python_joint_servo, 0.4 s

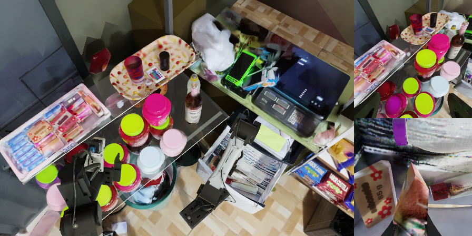R joints -70 151 43 22 0 5, 85 -424 -151, 3 -7 -100, -97 -26 -1, 26. L joints -23 65 80 -46 18 18, 284 16 452, 63 -59 -49, -72 -68 -11, 92. Camera -69 16 1231, 35 -29 -89, -64 -77 0
right.servo_j([-1.228, 2.629, 0.746, 0.386, -0.001, 0.082])
right.gripper.move(0.026)
left.servo_j([-0.399, 1.130, 1.391, -0.805, 0.309, 0.312])
left.gripper.move(0.092)

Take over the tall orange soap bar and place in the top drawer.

right.servo_j([-1.240, 2.718, 0.775, 0.432, 0.002, 0.096])
right.gripper.move(0.000)
